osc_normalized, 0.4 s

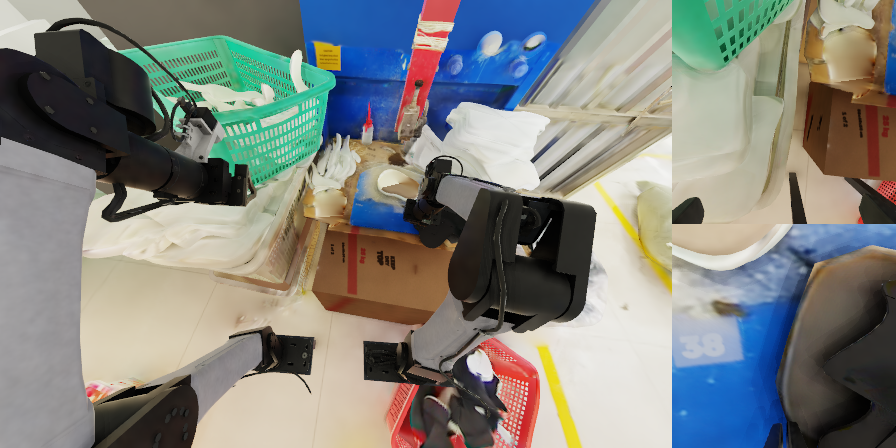R 401 -241 29, 26 -6 -96, -22 -98 0, 4. L 274 218 311, 49 0 -87, 0 -100 0, 92. Camera 47 -17 583, 51 7 -86, 6 -100 -4

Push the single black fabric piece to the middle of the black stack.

[0.001, 0.006, 0.000, 0.000, 0.000, 0.000, 0.94, 0.000, 0.000, 0.000, 0.000, 0.000, 0.000, -1.00]
